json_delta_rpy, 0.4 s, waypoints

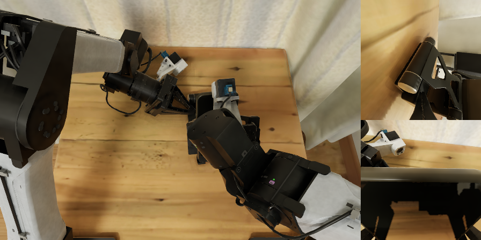R 255 -67 79, 73 7 -68, 11 -99 1, 88. L 306 -15 29, -26 -88 -39, -12 -37 92, 0. Camera 60 19 564, 38 -2 -92, 0 -100 2

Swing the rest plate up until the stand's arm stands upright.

{"right": {"position": {"x": 26.9, "y": 6.9, "z": 39.3}, "rotation": {"roll": 3.0, "pitch": -4.9, "yaw": -1.4}, "grip": 0.49}, "left": {"position": {"x": -9.6, "y": 9.9, "z": -26.2}, "rotation": {"roll": 5.4, "pitch": 1.3, "yaw": -0.5}}}
